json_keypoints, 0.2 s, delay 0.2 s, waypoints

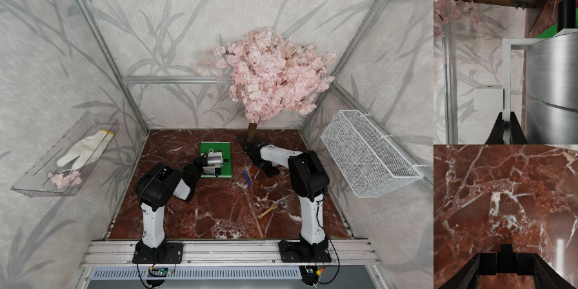R 381 -270 51, 14 -69 -71, -97 -22 2, 54. L 434 117 114, 93 -37 -7, -9 -1 -100, 8. Camera -54 58 797, 64 0 -77, -1 -100 0
{"right": {"points": [363.4, -188.0, 136.4, 416.5, -262.1, 50.2, 344.8, -278.5, 51.5]}, "left": {"points": [322.8, 161.1, 122.6, 433.0, 117.0, 99.9, 435.3, 117.4, 127.6]}}

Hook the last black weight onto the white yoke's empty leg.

{"right": {"points": [363.5, -187.5, 142.0, 397.8, -267.9, 58.2, 366.3, -275.1, 58.5]}, "left": {"points": [322.7, 159.6, 122.5, 433.5, 116.3, 103.6, 435.2, 116.6, 123.5]}}
